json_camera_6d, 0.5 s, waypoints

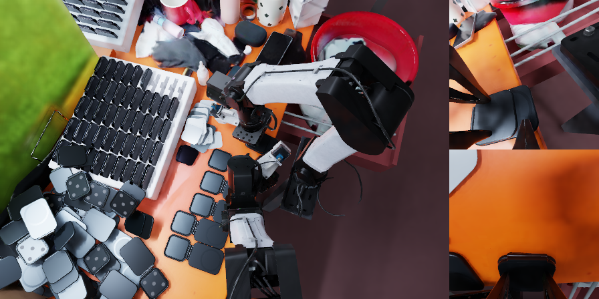R 84 -33 794, 18 38 91, 48 -84 26, 37. L 112 15 784, 44 -55 72, 73 68 7, 0. Camera 770, 0 -29 -96
{"right": {"position": [0.084, -0.033, 0.794], "rotation": [-0.861, -0.383, 0.335, 0.475, -0.841, 0.259], "gripper": 0.037}, "left": {"position": [0.112, 0.015, 0.784], "rotation": [0.526, -0.490, -0.695, 0.730, 0.680, 0.072], "gripper": 0.000}}

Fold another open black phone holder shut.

{"right": {"position": [0.079, -0.038, 0.786], "rotation": [-0.852, -0.355, 0.385, 0.473, -0.838, 0.272], "gripper": 0.079}, "left": {"position": [0.123, 0.004, 0.756], "rotation": [0.527, -0.429, -0.734, 0.711, 0.696, 0.103], "gripper": 0.000}}
